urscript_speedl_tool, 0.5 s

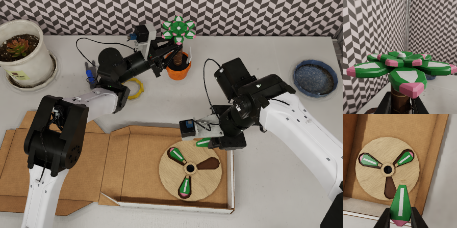R 95 715 298, -36 93 0, -16 -6 99, 27. L 10 670 561, 89 -20 41, 42 -2 -91, 26. Camera 851, 0 89 46, 100 0 0

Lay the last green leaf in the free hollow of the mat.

speedl(in_tool([-0.016, -0.003, 0.049, 0.02, 0.00, -0.02]), a=5) # right
rq_move(213) # right
speedl(in_tool([0.000, 0.000, 0.000, 0.00, 0.00, 0.00]), a=5) # left
rq_move(223) # left
